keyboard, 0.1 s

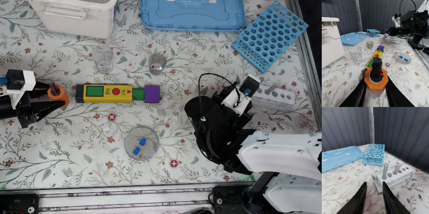R 270 602 278, 54 21 81, 83 0 -56, 33. L -175 612 244, 93 19 32, 34 -5 -94, 36. Camera 694, 11 93 35, 99 -11 0

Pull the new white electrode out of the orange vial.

R> a10 r5 s2 q1 L> d11 r8 w3 e2 l1 x36
